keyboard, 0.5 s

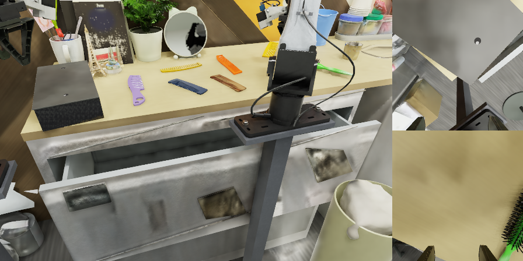R 274 219 749, 3 100 -2, 60 0 80, 40. L -334 149 464, 3 100 7, 88 0 -48, 58. Camera 302, 0 56 83, 100 1 0

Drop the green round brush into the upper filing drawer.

R> d102 f18 w7 k1 e10 j1 x5
